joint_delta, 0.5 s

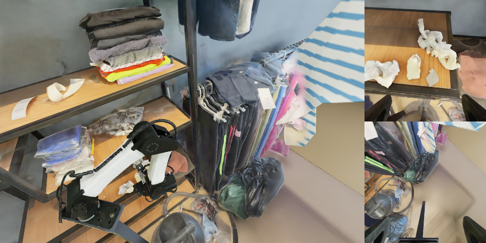R joints -12 77 99 -85 -6 -10, 274 -445 595, 46 0 -89, -1 -100 -1, 94. L joints -48 157 45 12 -53 -104, 228 347 87, 52 62 -59, 77 -64 1, 94. Camera -85 9 840, 70 21 -68, 21 -97 -9

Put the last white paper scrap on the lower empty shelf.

done
